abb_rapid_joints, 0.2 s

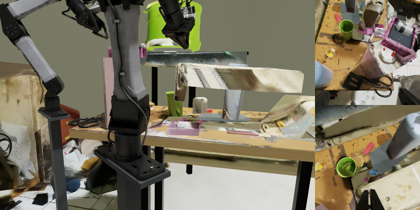R joints 27 81 89 -55 10 9, 349 -157 289, 66 17 -73, 24 -97 0, 5. L joints -26 60 89 -78 27 12, 171 149 345, 34 -65 -68, -77 -61 19, 92. Camera -265 -733 238, 63 75 -20, 77 -64 1
T_ROB_R: MoveAbsJ [27.5,81.4,89.2,-54.8,9.9,9.5], vmax, fine, tool0;
T_ROB_R: g_MoveTo 4.7;
T_ROB_L: MoveAbsJ [-25.6,59.8,89.0,-77.5,26.8,11.6], vmax, fine, tool0;
T_ROB_L: g_MoveTo 92.0;

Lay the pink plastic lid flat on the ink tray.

T_ROB_R: MoveAbsJ [26.3,89.6,95.1,-56.7,9.3,12.2], vmax, fine, tool0;
T_ROB_R: g_MoveTo 15.0;
